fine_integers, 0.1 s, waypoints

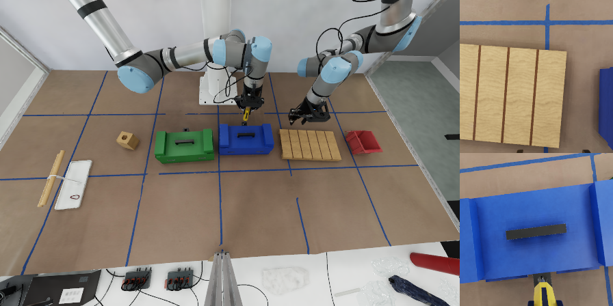R 352 144 201, 2 1 -100, -14 -99 -1, 25. L 411 398 183, -1 1 -100, 0 -100 -1, 58. Camera 856 -3 807, -42 7 -91, 6 100 5
35177,14415,20116,-31216,2126,-226,2471,41141,39850,18296,-31351,2,110,5830

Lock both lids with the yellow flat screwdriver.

35171,14395,20240,-28950,12002,-278,37,41129,39895,18340,-31317,-112,44,5826
